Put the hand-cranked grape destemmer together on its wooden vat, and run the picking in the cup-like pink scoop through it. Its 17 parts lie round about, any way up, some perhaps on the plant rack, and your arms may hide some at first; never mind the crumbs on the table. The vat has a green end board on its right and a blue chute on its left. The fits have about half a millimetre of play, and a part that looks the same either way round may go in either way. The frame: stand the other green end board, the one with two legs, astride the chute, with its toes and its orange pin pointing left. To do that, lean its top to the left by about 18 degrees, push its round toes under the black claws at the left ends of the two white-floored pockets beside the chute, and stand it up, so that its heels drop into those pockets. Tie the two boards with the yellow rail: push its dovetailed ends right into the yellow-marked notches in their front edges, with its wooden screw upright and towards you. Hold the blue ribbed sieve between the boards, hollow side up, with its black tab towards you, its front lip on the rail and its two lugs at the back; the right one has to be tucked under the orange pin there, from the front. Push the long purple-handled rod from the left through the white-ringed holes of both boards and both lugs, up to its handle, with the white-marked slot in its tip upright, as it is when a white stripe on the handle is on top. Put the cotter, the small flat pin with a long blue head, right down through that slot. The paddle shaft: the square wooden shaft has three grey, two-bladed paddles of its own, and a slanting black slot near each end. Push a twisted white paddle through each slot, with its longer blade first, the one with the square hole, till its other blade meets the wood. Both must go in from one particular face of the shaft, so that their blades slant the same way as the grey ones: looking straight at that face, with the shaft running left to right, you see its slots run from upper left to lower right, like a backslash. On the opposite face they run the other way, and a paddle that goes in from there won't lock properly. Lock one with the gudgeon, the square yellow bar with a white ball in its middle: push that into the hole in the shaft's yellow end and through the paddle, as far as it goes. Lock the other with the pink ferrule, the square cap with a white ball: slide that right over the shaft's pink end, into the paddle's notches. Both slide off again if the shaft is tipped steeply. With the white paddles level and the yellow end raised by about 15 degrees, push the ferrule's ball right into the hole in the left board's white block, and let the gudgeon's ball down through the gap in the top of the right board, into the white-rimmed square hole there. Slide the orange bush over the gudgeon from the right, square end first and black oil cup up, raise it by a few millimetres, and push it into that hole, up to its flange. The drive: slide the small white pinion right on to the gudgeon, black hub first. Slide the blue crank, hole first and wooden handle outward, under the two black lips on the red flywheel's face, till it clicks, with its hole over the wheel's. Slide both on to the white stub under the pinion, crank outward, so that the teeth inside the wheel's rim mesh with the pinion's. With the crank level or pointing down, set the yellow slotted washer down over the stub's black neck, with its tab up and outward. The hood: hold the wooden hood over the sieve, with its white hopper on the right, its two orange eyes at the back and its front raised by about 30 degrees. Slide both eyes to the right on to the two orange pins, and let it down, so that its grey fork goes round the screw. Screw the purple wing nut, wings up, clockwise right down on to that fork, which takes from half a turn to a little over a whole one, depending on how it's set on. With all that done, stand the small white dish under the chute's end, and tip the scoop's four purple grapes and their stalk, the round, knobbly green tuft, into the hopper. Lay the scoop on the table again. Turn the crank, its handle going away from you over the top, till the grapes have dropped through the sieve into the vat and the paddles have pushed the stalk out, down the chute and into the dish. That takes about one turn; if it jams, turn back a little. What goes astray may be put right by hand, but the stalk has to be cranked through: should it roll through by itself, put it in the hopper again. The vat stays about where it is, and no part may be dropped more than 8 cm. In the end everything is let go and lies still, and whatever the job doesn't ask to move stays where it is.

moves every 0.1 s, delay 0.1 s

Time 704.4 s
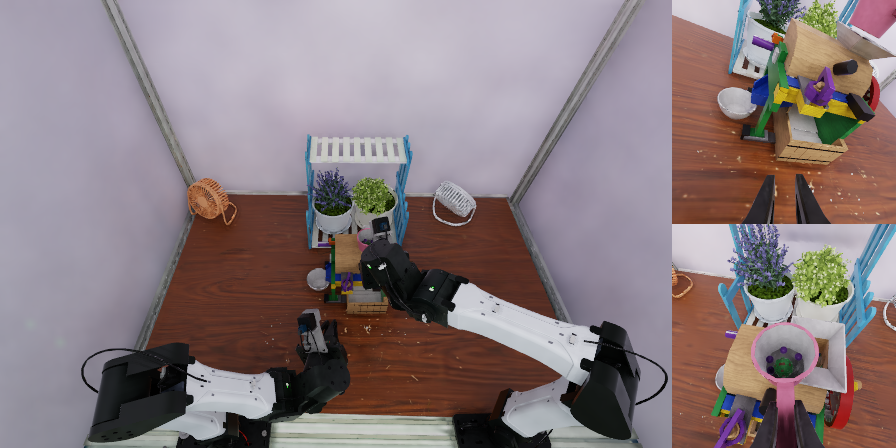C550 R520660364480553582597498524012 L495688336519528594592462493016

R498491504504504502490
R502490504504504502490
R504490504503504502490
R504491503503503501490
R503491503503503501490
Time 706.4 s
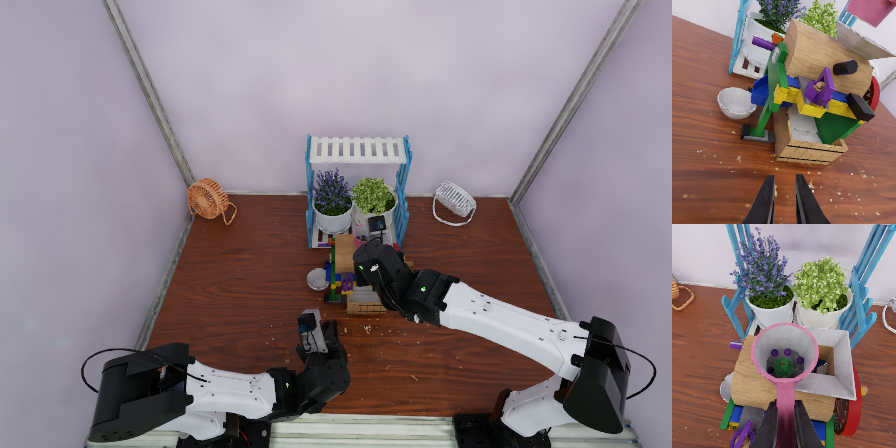C550 R519658365482549585598500520012 L495688336519528594592462492016

R501502500
R501502500
R502502501497501502490
R503501502494501505490
R502499501488500512490
R500497502482499519490
R498492501478499526490
R496491498475498530490
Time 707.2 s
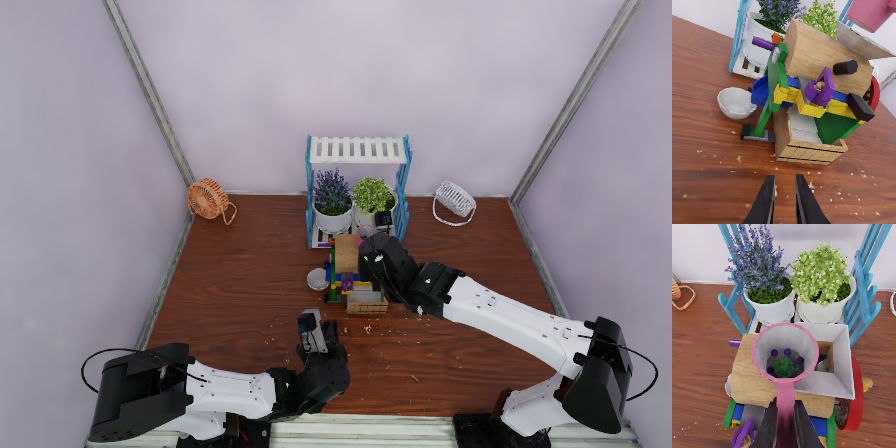C550 R521659366479556580598511518012 L495688336519528594592462492016

R496493495473497531490
R495495494472496532490
R495496494471495532490
R495496494471494533490
R494494494473494532490
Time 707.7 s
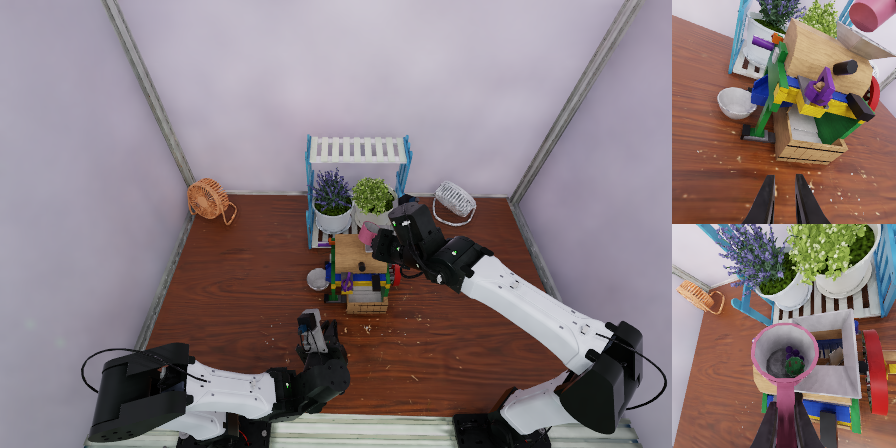C550 R524657369458565563587549507012 L495688336519528594592462492016

R492494493474494531490
R490494493477494527490
R490495493480494524490
R491496495481494522490
R492499498482494521490
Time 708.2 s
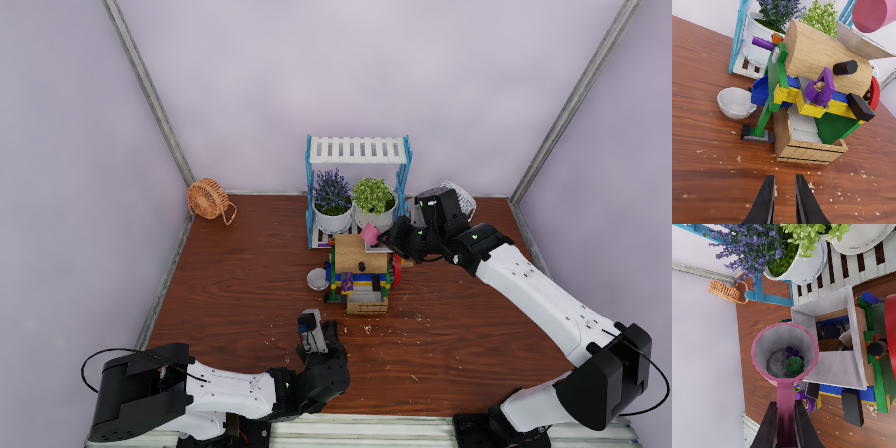C550 R525656369438563547568573491012 L495688336519528594592462492016

R493501500482495521490
R494503501483495520490
R494504501483495520490
R495506501482495520490
R495506501482495520490
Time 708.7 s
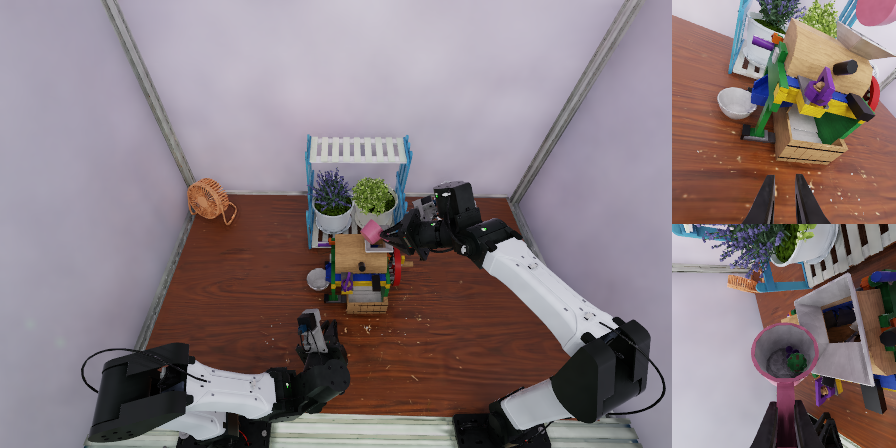C550 R527655370425555537550584478012 L495688336519528594592462492016

R496505501482495520490
R497503501482495521490
R498501501483495521490
R498501502483494521490
R498500502483494521490
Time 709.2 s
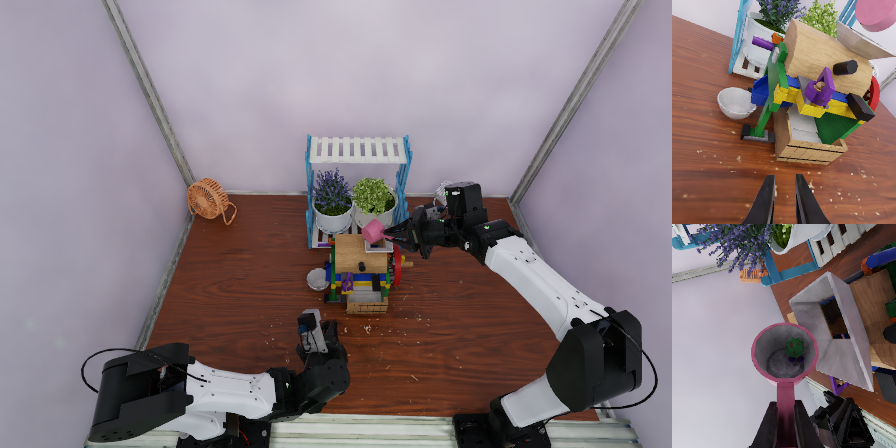C550 R528656372415544529532587463012 L495688336519528594592462492016

R498500502483494521490
R500501501483494520490
R500500501483494520490
R501500502483494520490
R500501501486494517490
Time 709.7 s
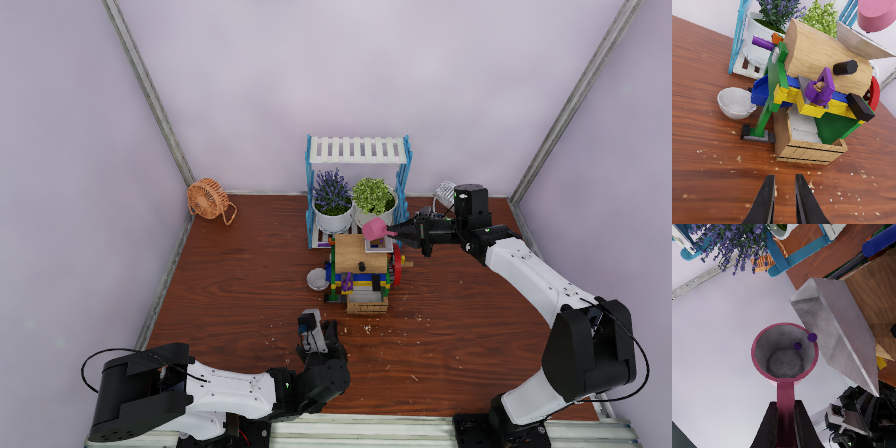C550 R529656374407529523514585448012 L495688336519528594592462492016

R500500500488494514490
R499500498492494510490
R499500497494495507490
R499503497495495505490
R499506497495495503490
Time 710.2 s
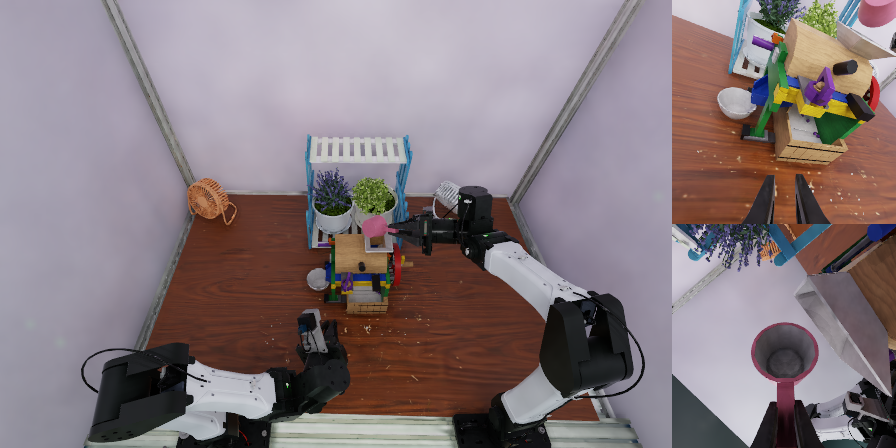C550 R529655375404519520504581442012 L495688336519528594592462492016

R499506498496496503490
R499507498496496502490
R500507498496497502490
R500505498497497501490
R500503499
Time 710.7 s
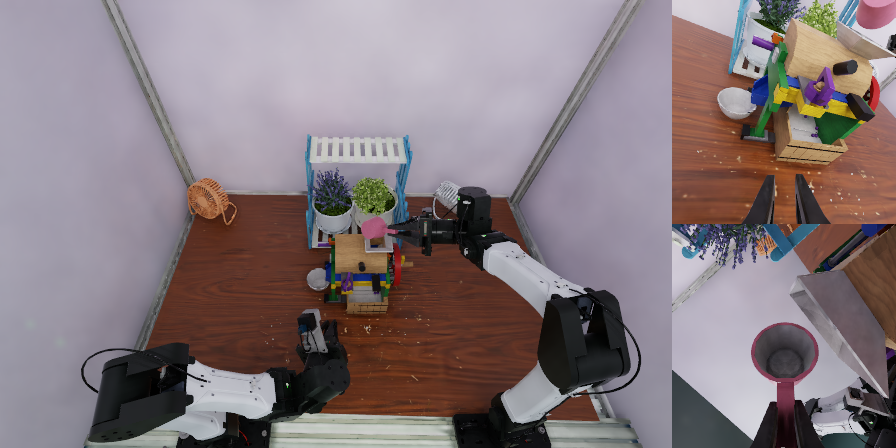C550 R529656374403517517504580440012 L495688336519528594592462492016

hold
hold
hold
hold
hold
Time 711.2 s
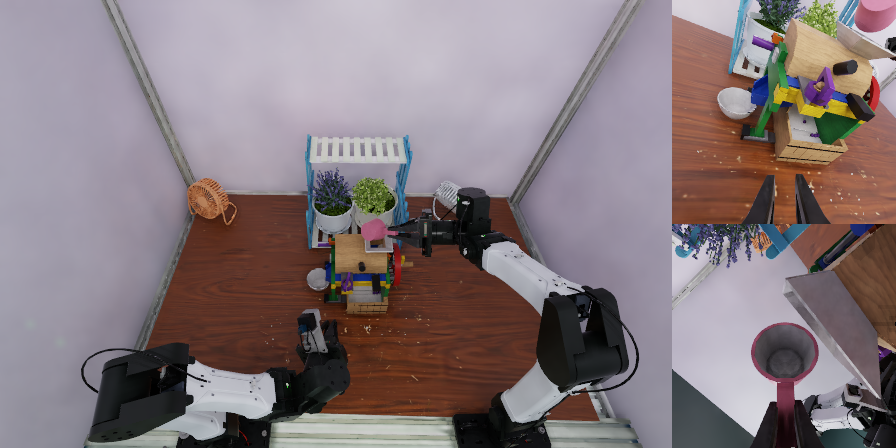C550 R529657374403517515504578438012 L495688336519528594592462492016

hold
hold
R500498501
R500498501
R500498501
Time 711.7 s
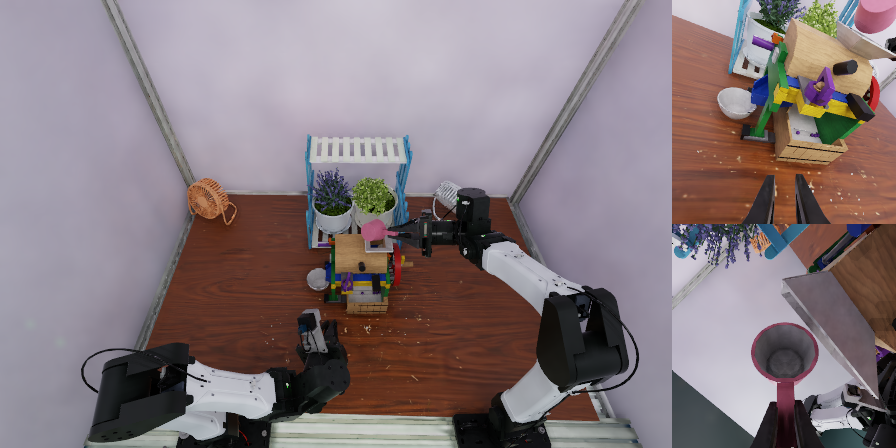C550 R529657374403517515504578438012 L495688336519528594592462492016

R500498501
hold
hold
hold
hold
